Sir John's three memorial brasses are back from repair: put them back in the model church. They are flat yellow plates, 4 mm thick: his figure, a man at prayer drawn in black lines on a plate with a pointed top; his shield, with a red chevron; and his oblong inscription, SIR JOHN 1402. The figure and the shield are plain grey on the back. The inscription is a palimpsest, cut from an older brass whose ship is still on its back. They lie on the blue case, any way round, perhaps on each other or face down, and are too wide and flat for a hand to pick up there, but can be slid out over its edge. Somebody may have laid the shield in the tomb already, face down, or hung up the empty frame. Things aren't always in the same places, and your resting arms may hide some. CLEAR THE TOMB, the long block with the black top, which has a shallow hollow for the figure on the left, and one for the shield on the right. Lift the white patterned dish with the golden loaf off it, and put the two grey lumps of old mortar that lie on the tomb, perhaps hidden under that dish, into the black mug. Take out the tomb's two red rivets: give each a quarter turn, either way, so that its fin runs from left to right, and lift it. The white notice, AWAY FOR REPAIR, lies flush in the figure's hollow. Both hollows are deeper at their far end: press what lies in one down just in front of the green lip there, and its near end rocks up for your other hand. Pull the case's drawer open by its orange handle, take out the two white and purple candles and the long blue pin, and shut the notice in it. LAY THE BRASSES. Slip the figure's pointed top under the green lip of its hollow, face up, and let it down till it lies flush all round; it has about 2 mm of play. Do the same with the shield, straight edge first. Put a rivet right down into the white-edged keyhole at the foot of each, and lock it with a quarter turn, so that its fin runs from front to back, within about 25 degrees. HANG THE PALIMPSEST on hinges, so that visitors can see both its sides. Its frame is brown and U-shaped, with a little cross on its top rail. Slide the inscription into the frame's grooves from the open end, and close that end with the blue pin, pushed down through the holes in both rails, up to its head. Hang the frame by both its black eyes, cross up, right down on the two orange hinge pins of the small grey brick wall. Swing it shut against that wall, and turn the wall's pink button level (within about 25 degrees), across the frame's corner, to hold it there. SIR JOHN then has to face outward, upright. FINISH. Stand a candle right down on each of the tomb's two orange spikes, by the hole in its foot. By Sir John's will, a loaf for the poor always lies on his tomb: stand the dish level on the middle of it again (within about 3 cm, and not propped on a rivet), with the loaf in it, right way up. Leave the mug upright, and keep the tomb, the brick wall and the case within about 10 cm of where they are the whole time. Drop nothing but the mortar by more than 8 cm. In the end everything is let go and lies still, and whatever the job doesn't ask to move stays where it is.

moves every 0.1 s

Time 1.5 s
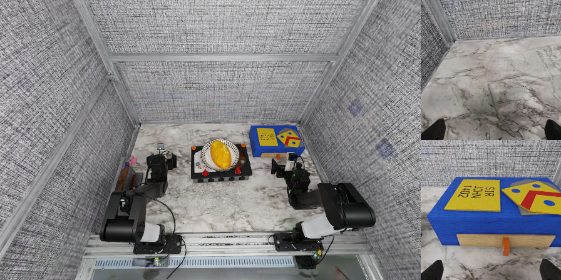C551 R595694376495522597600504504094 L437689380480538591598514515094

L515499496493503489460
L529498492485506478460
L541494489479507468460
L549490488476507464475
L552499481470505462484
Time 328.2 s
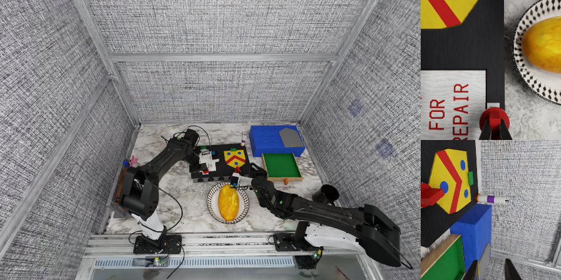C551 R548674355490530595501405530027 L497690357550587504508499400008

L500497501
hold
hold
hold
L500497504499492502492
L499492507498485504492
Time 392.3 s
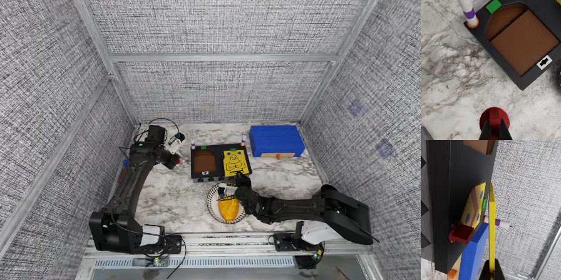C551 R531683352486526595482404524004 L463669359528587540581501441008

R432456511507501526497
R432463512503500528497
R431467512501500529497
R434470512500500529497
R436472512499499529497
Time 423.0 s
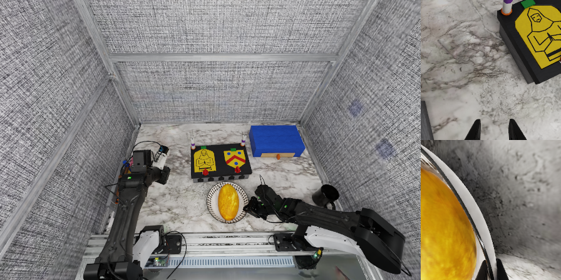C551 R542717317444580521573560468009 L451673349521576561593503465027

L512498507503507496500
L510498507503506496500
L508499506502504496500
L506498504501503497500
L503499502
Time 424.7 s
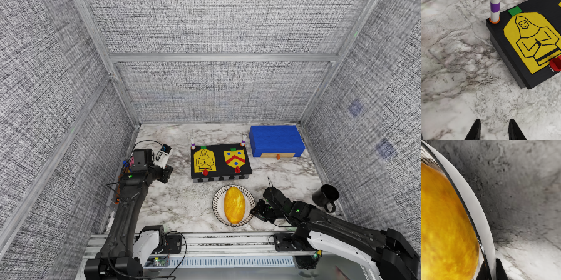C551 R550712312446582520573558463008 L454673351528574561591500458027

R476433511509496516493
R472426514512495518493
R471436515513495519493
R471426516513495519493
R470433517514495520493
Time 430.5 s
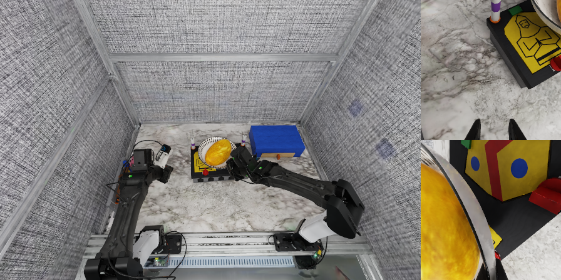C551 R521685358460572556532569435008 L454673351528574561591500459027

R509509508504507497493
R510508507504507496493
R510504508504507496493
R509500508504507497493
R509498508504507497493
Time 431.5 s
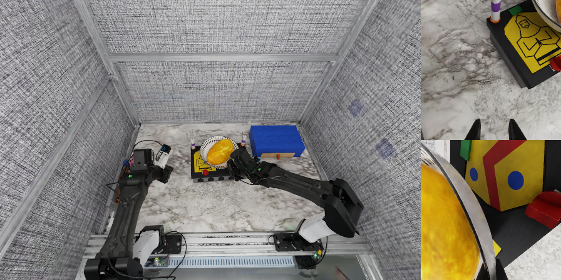C551 R523687360464571560530570435008 L454673351528574561591500459027

R504501502
hold
hold
hold
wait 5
R498505497
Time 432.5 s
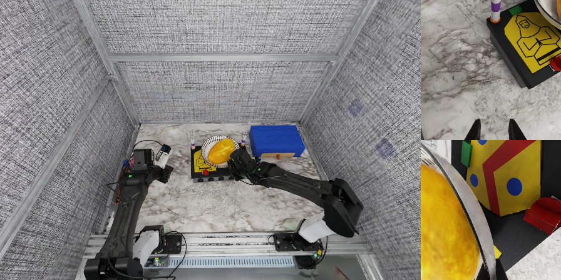C551 R523688361466571562529570435008 L454673351528574561591500459027

R496510495
R497514496
R497514498
R497512501
R497509502
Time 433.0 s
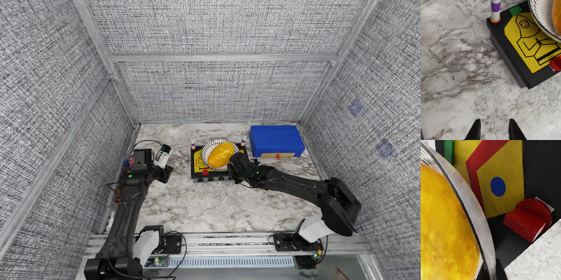C551 R524693359467572561530569434008 L454673351528574561591500459027

R497506502
R497505502
R497505502
R498506502
R498507501
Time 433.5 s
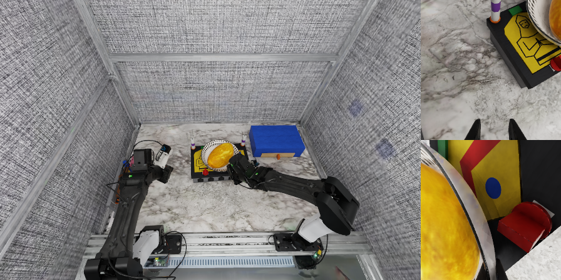C551 R523695359466571561529570435008 L454673351528574561591500459027

R499505501
R499504501
R499503500
R499503500
R500503500
R500503500
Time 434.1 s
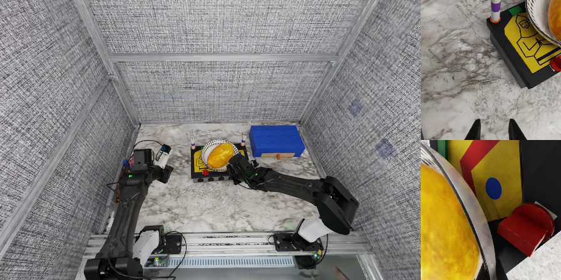C551 R523696360465571562529571435008 L454673351528574561591500459027

R500503499
R500503499
R500503499
R500503499
R501503499
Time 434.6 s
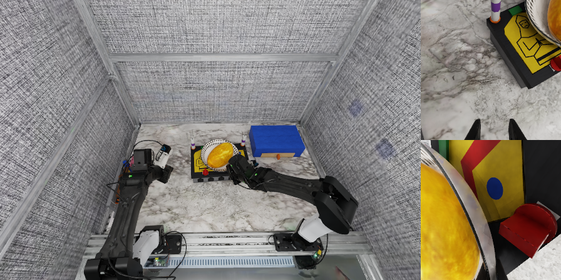C551 R522696360466570562529571436008 L454673351528574561591500459027

R501505498
R501507498
R501507498
R501506498
R502506498498499499521
R502505497498499499521
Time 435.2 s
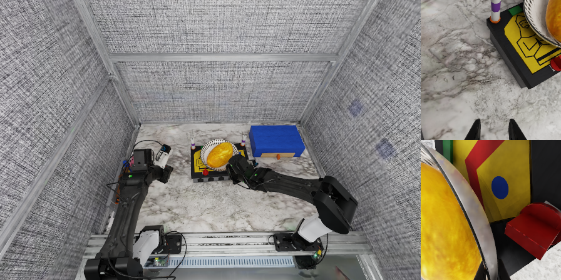C551 R521695361464567564527574438019 L454673351528574561591500459027

R503507496497499498517
R507512492495499495500
R507512492494499495500
R508513492494499495500
R508513492494499495500
R508513492494499495500
R507512491494499495500
R507512491494499495500
R506512491495499495500
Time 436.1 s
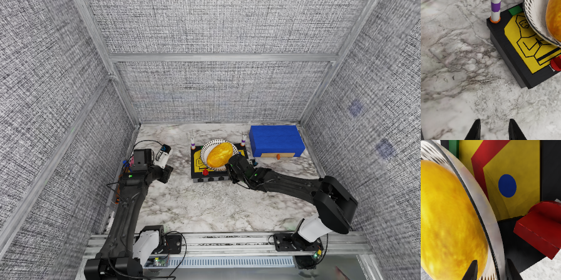C551 R521695361464567564527574438028 L454673351528574561591500459027

R505510492495499496500
R504508494497499497500
R503505497498499498500
R501503498
R501502499
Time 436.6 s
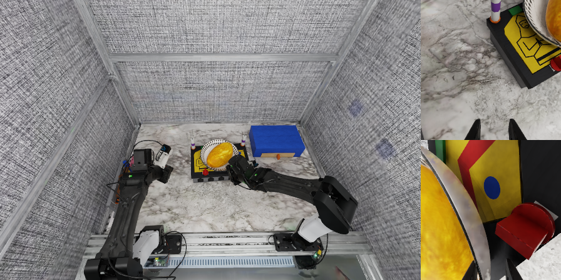C551 R522696360465571562529571436028 L454673351528574561591500459027

hold
hold
R503488494
R507476488
R510464483
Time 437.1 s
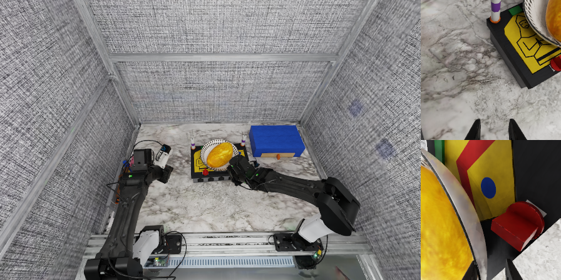C551 R524694358466572561530570435028 L454673351528574561591500459027

R510455481
R522463490502493494500
R536475499504487487500
R552485503505479480500
R560488503506473476500
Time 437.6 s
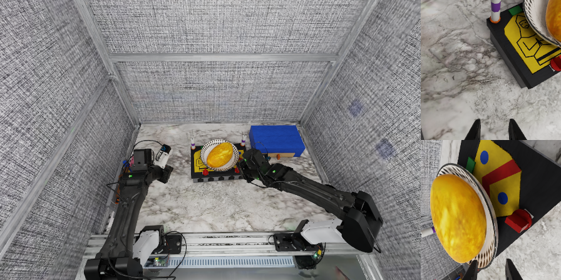C551 R536682357466572561544569443028 L454673351528574561591500459027

R564490496508467474500
R564492491509464473500
R564493486511464474500
R563493484512466476500
R561492481513472478500
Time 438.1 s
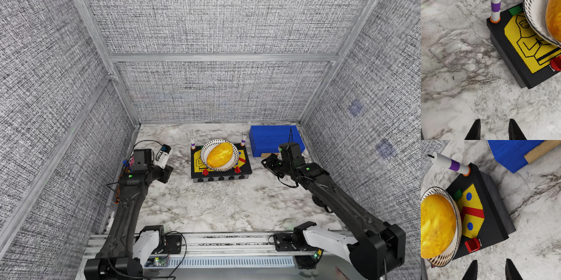C551 R567676357468573561576558470028 L454673351528574561591500459027

R559491480514477480500
R534494484510482486500
R512498489506486492500
R494501495502488496500
R494502498500492499500
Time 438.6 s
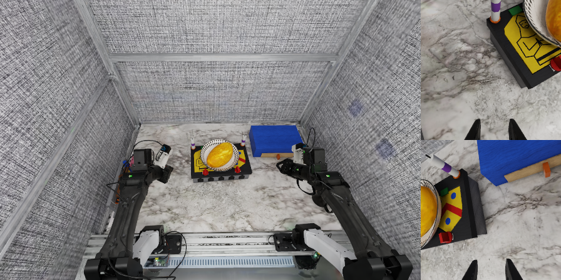C551 R580674354470571563587548488028 L454673351528574561591500459027

R496500499500496500500
R497500500
R498499501
R499499501
hold
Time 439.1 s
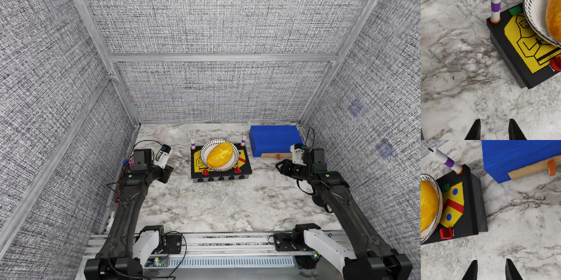C551 R579675353467571562587548490028 L454673351528574561591500459027

hold
hold
R500499501
hold
hold
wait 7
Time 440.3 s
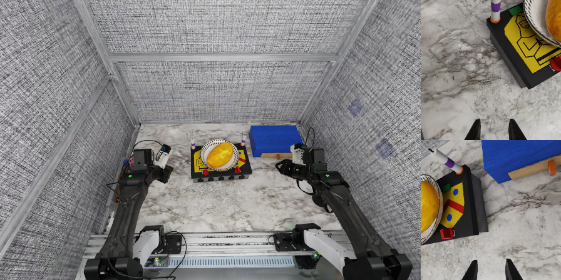C551 R579675353467571562587549490028 L454673351528574561591500459027

hold
hold
hold
hold
hold
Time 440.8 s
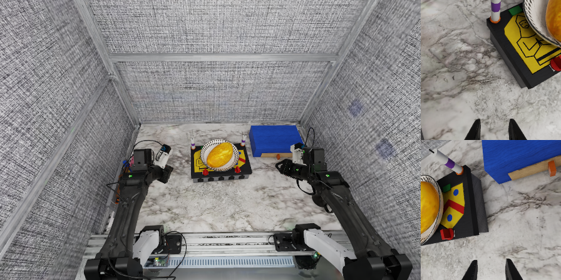C551 R579674353467571562587549490028 L454673351528574561591500459027

hold
hold
hold
hold
hold
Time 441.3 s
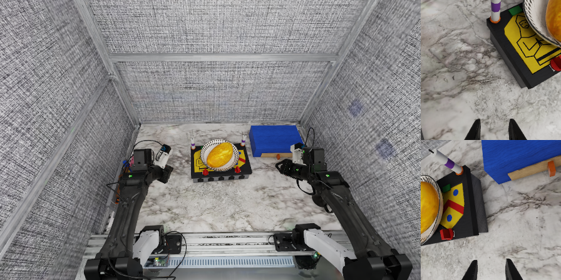C551 R579674353468571562587548490028 L454673351528574561591500459027

done
